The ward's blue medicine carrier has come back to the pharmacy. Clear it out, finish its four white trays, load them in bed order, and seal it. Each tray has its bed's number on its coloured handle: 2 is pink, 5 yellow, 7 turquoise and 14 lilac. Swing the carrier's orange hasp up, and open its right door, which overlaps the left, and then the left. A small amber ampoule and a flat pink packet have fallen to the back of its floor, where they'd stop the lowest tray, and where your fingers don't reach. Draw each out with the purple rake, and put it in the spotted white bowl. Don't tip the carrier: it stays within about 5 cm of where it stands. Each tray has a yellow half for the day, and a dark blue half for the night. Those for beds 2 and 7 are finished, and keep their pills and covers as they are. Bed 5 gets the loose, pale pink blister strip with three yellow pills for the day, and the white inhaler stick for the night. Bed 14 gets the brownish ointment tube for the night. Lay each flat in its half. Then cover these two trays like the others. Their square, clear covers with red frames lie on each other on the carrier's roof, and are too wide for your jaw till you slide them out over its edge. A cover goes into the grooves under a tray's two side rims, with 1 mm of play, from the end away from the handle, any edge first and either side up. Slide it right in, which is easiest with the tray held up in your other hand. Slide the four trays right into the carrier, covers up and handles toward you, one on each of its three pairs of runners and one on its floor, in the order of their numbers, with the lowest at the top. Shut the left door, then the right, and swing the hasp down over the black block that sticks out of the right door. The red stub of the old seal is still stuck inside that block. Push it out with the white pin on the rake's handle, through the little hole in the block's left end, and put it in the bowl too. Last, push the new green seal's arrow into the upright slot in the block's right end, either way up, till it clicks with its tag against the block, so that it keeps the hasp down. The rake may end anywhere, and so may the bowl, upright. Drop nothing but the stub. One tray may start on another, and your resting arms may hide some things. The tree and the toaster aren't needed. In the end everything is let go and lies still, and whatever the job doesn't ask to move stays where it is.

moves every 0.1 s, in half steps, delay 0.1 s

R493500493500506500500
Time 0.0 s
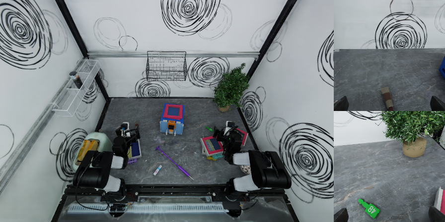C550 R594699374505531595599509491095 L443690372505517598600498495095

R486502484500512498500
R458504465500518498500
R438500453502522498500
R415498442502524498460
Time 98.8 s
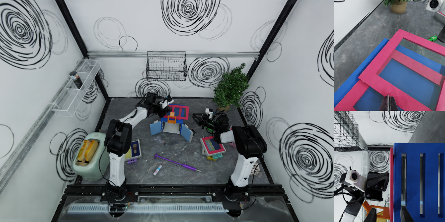C550 R546684390417502556501600498030 L509684401573557536543503410000

L498506498
L498506498
L498506498
L498504498
L498504498
L498504498
L500504498
L500504498
L500504498
L498504498
L500504498
L500504498
L500504498
L481492496
L465480494496496502500
L450470484492482503540
L429458476489468505540
L404446455485446510540
L389432443483430512531
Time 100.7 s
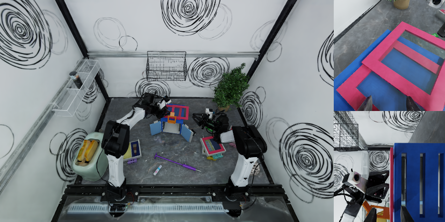C550 R546684390417502556501600498030 L505684399571560536547498412039

L373412430485418512523
L363388430491410511508
L373392430499416510500
L385412429503422508500
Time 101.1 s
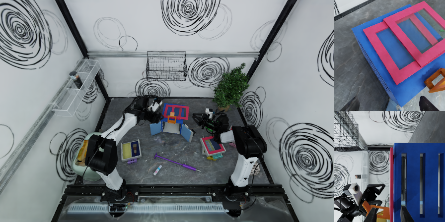C550 R546684390417502556501600498030 L489679386551572547574492433069

L398466419503428508500
L405504411501434506500
L413534397501438506500
L417542395504440504500
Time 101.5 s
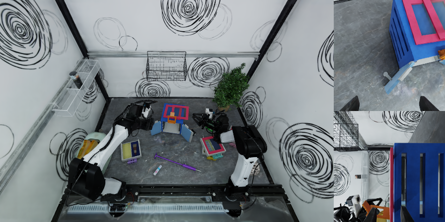C550 R546684390417502556501600498030 L471677369525579556594495466069

L419548393508442503500
L419550393509442505500
L430548398510450503500
L440548402510458503500
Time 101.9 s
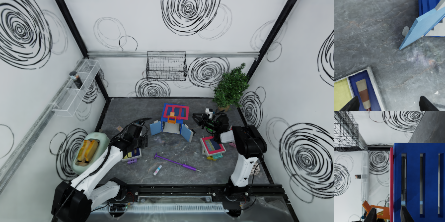C550 R546684390417502556501600498030 L461692346507584554599499490069

L438552405510456503500
L433554407508452503500
L435546425508452503500
L441538441508454503500
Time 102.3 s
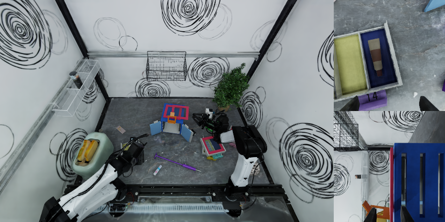C550 R546684390417502556501600498030 L453705328495586551600503505069

L457530473512464501500
L471530491514474498500
L483512508518482496500
L496492519519488494500
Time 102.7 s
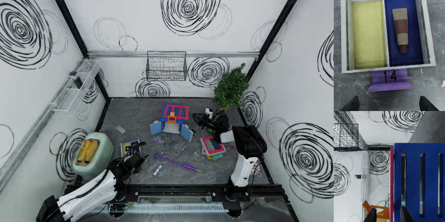C550 R546684390417502556501600498030 L446714319485587546598507519069

L507476527521492491500
L509474527521496491500
L507476525519498494500
L507476525519498494500
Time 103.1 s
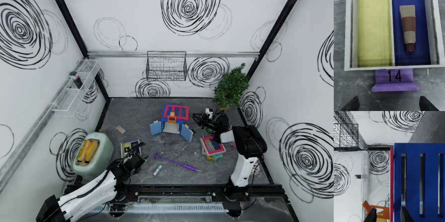C550 R546684390417502556501600498030 L446715319484587547597506522069

L507480521516498496500
L504488514510498497500
L503492508
L502494504
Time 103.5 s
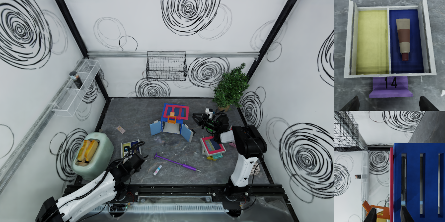C550 R546684390417502556501600498030 L446712322485584553597503523069

hold
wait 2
R491502507502502502500 L497514506
R484506516 L496528515
R475506523 L494542519
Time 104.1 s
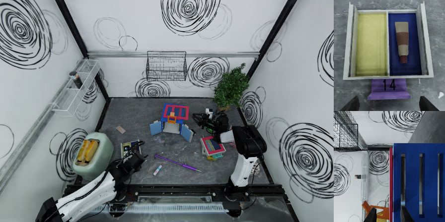C550 R546684390417502556501600498030 L446712323485583554597501525069

R464502522 L498550518496504500500
R462496521 L504542518496508498500
R466494520 L510532519496508496500
R470494520 L512520513498508496500
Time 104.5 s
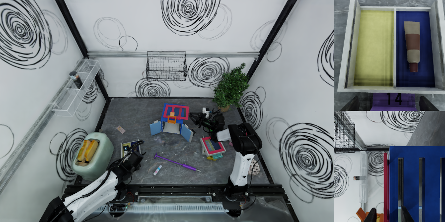C550 R541686394417501556500600498030 L444718326482583553596503527069

R472494517 L513514507498508496500
R479498513 L510512501498508496500
R487504508 L506512497496506498500
R495506505 L505512495496506498500
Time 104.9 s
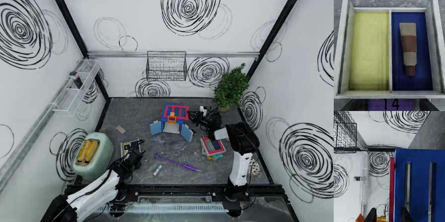C550 R537684396417500556500600500030 L445719327484582554597502526069

R496506502 L503512494496504498500
R496504502 L503510494
R496504502 L502508496
R496502500 L500504498
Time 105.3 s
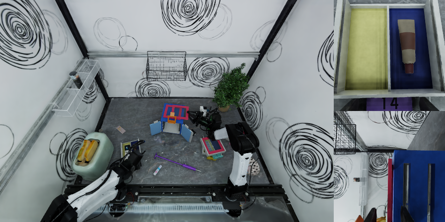C550 R537685396417500557500600500030 L445720327485583554597501524069

R496502500
hold
hold
hold
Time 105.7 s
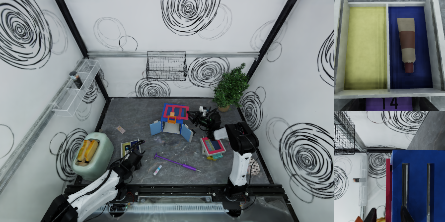C550 R536685396418501557500600499030 L446720327486583553597501524069

hold
R500500500500498500470 L500500498500500500471
R500500500500498500470 L500500498500500500471
R500500498500498500489 L500500498500500500485
L500500500500500500486
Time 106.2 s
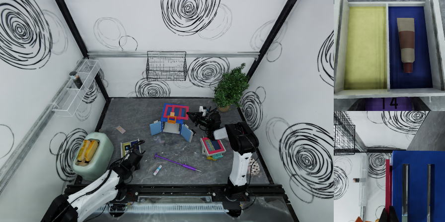C550 R536685397418501557500600499004 L446720327486583553597501524056

L500500498500500500486
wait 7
R506490497 L498480500
R509480495498498500497 L498460500
R535474488498496498497 L504432500498508502490
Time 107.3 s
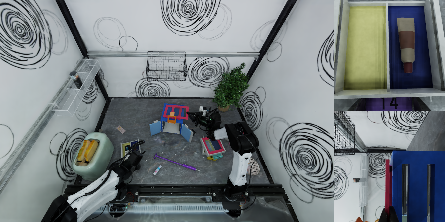C550 R536685397418501557500600499004 L445720327486583553597501524056

R558466481498494498497 L514408502500516500490
R578456479496496498497 L529382503502536500490
R580446480496500500497 L536374498502552500490
R552414482 L547358490500572502490
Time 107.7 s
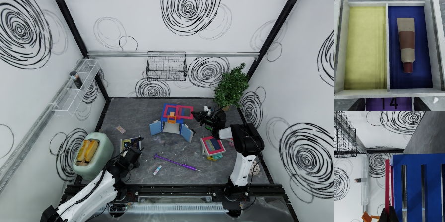C550 R546683396417503556500600495004 L447706326491583555599500515056

R526390483498498500497 L553348486498584502490
R507370475504496500497 L561342485498592504490
R498356470510496501497 L568342482498598502490
R493378444516494500497 L571368490498602502490
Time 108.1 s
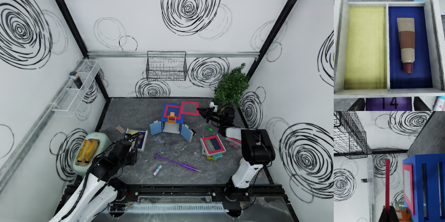C550 R551669394417504556500600494004 L453681326511582556598500481056

R489406421516494498497 L572388498498602500490
R482446383516490498497 L573426518502608498490
R476476352516488496497 L579444535505614495490
R473490338516486496497 L586460544513630490490
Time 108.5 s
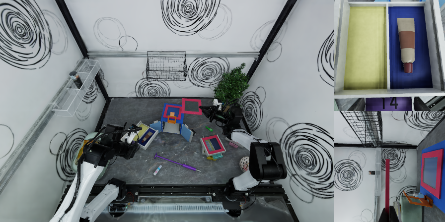C550 R551655384416500555501600501004 L459667327527585545585501447056

R471488336520486496497 L592460548518642486490
R475482360520488498497 L583460551522630481490
R478488382518490498497 L571460554520610480490
R471498425508488497497 L556466546520580480490
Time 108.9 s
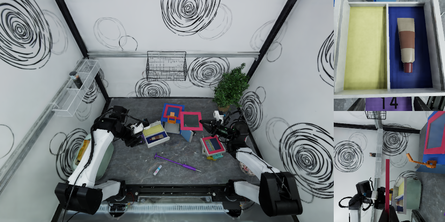C550 R546655356412498547501600508004 L468667338547587515537497407056

R463510456500486498497 L547474539516556482490
R458516485494484497497 L540496517510534485490
R458520499492486497497 L541508503506522485490
R472510503496492498497 L536502500504514485490
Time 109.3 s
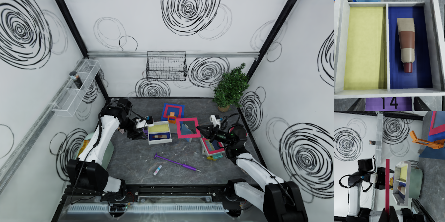C550 R541656348408498540501600507004 L472667344551586506513499401056

R486490502506496499497 L530498500504510483490
R496474500512500501497 L525484505506506483490
R498472500512500501497 L523484505504506483490
R498472500512502501497 L523482503504506485490
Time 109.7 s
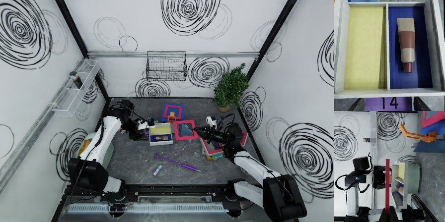C550 R538660349407502536502600500004 L474670344552586505510500400056

R498474500512502501497 L522482501504506485490
R498478498510500501497 L518484502502506486490
R500482498508500501497 L516486500503504490490
R500488500506502501497 L510490499501502494490
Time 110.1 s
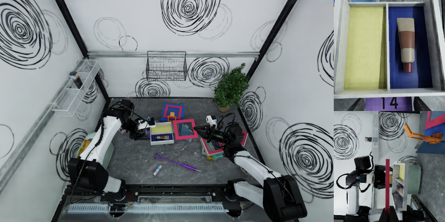C550 R538659349407501536502600503004 L475669344555583505508501400056

R500492500 L504494502
R500494500 L502496500
hold
hold
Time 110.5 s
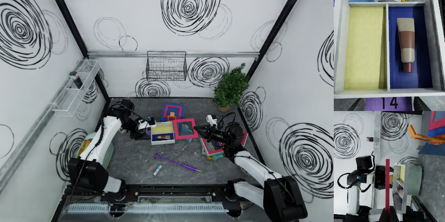C550 R538657349407500537502600506004 L476668344557582505507501400056

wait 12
R498506502498498498497
R496510502496498498497
R495514505494498499497
R493518507492496499497
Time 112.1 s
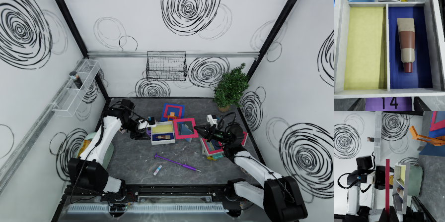C550 R538657349407499537502600506004 L477668344557582505507501400056

R493518507494498499497
R497512506
R498510502496498498497
R500514504
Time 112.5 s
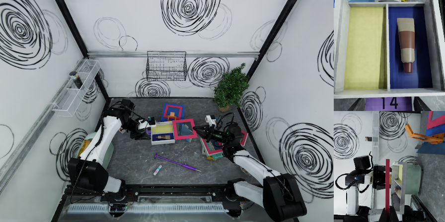C550 R537659349407501536502600504004 L477668344557582505507501400056

R498520504494500499497
R500526504492500499497
R500522502492500499497
R500520502494500499497
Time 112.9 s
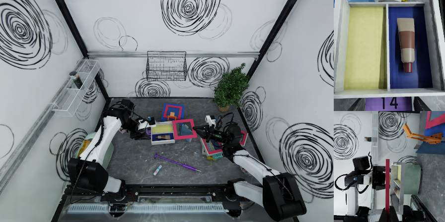C550 R537660349407501536502600503004 L476668344557582505507501400056

R500516502494500499497
R500516502494500499497
R500516502494500499497
R500516502494500499497
R500516502
R500512500
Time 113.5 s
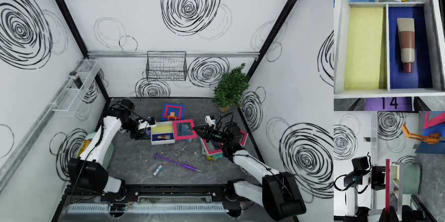C550 R537661349407502536503600502004 L476668344557582505507501400056

R500508500
R500504500
hold
hold
hold
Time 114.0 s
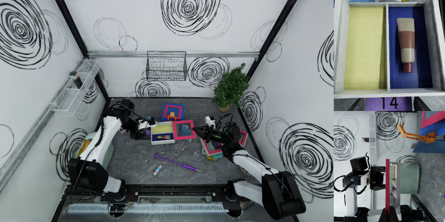C550 R537662349407503536503600500004 L476668344557582505507501400056

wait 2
R498504500498498500497
R496508502
R494512503496498498497
R490508503496496498497
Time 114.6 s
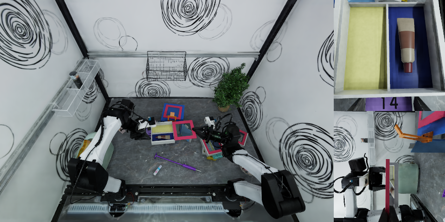C550 R536663350407504536503600498004 L476668344557582505508501400056

R488504501
R484502504498494500497 L502498502
R480496504500492500497 L504496504
R481492506500492500497 L506494503501502494490
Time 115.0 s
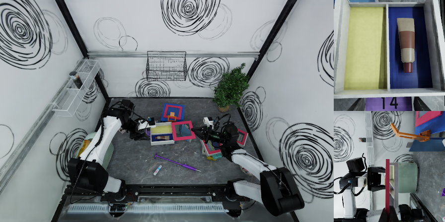C550 R535664350406504534504600497004 L475669344555583505508500400056

R484490504500494500497 L506494503503504494490
R490490501 L506494503503504494490
R494492501 L506494503501504494490
R496492502 L506494503501502494490
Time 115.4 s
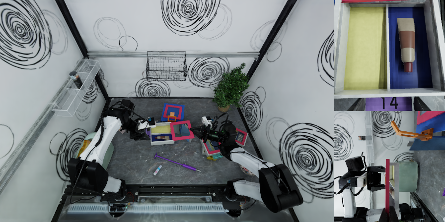C550 R533664351406504533504600497004 L476669344555583505508500400056

R496492500 L508494501501502494490
R496492500 L508494501501504494490
R496496500 L506496499
hold
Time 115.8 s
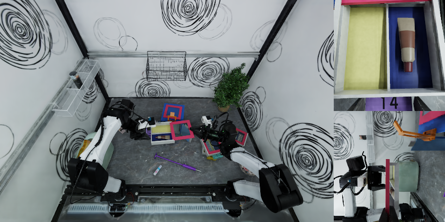C550 R533663351405504532503600498004 L476668344557582505507501400056

hold
R500504502
R500506502
R500504502
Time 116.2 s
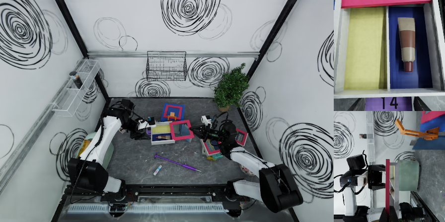C550 R533663351405504531503600498004 L477668344558582505507501400056

R500504500
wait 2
R492502503500504502497
R483500508500508502497
R472500505500510504497
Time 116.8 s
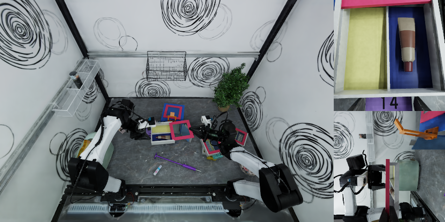C550 R532663351405504531504600498004 L476668344558582505507501400056

R468498506500510504497
R468496504500510504497
R466496502501510506497
R466496502501510506497
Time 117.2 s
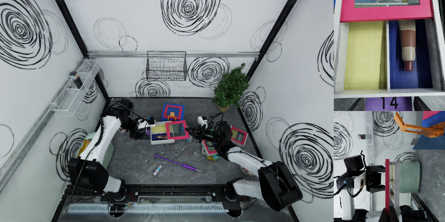C550 R526663350406504533503600498004 L476668344558582505508501400056

R466496500503508506497
R468494500503508506497
R468494500503508506497
R466494500503508506497
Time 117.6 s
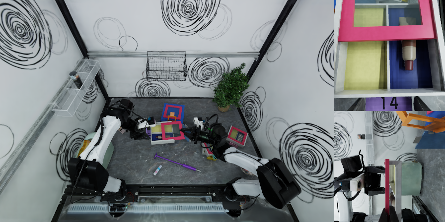C550 R520664349406503534503600498004 L476668344557582505508501400056

R466492500503508508497
R466492498501506506497
R467494496501504506497
R480492498
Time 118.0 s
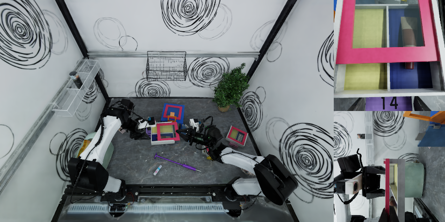C550 R514665348407502535502600498004 L476668344557582505507501400056

R490492503
R498492504500502504514
R500492504500502504510
R500492504500502504507
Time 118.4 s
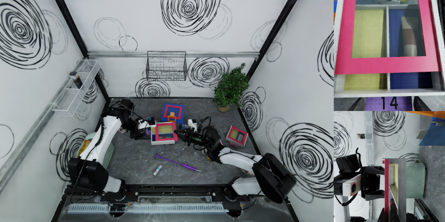C550 R511665347407502536501600498010 L477668344558581504506501400056

R500490502 L494502503
R500490502 L494504503
R500490502 L494504503
R502492502 L494504503
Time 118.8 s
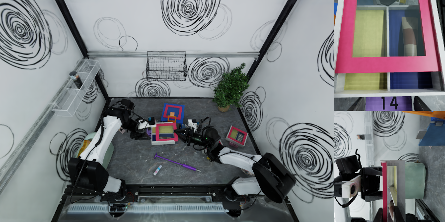C550 R511665348407502536501600497014 L477667344558581504506501400056

R502492500 L494504503
R506492499 L496504500
R510494501504502502500 L496504500
R514494502 L496504500
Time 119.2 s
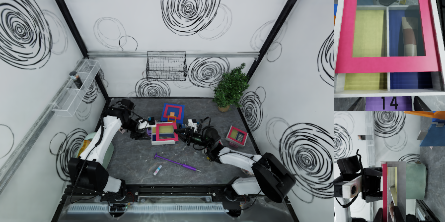C550 R511664348407501537500600497014 L477667344559581504506501400056

R521496504504506502500 L496504500
R518496500 L496504500
R516498500 L496504500
R514496500 L496504500
R514496500 L496504500
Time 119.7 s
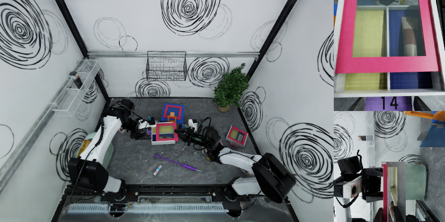C550 R512664348407501537500600498014 L477667344559581504506501400056

R514496500 L496504500
R514496500 L496504500
R510496499 L496504500
R506498497 L496504500
L496504500
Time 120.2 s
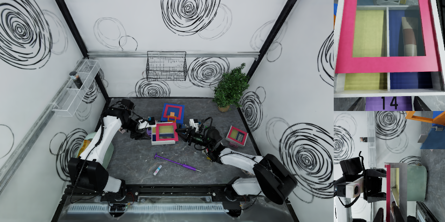C550 R513664348408500539499600498014 L477667344558581504506501400056

hold
hold
hold
hold
